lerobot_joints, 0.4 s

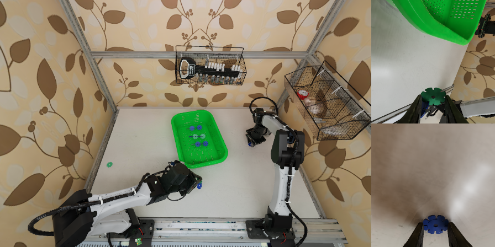R joints -3 133 107 -63 0 64, 447 -334 13, 0 0 -100, -92 -39 0, 31. L joints -57 67 32 -3 5 -90, 174 9 123, 35 -70 -62, 34 -52 78, 31. Camera -114 63 882, 64 0 -77, 0 -100 0
{"right_j1.pos": -3.5, "right_j2.pos": 133.0, "right_j3.pos": 106.9, "right_j4.pos": -63.4, "right_j5.pos": 0.2, "right_j6.pos": 63.7, "right_grip.pos": 33, "left_j1.pos": -57.3, "left_j2.pos": 67.1, "left_j3.pos": 32.3, "left_j4.pos": -3.3, "left_j5.pos": 4.7, "left_j6.pos": -89.8, "left_grip.pos": 33}

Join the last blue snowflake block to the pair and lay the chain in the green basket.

{"right_j1.pos": -3.5, "right_j2.pos": 133.3, "right_j3.pos": 108.2, "right_j4.pos": -65.0, "right_j5.pos": -0.3, "right_j6.pos": 63.7, "right_grip.pos": 24, "left_j1.pos": -57.3, "left_j2.pos": 67.1, "left_j3.pos": 32.3, "left_j4.pos": -3.3, "left_j5.pos": 4.7, "left_j6.pos": -89.8, "left_grip.pos": 21}
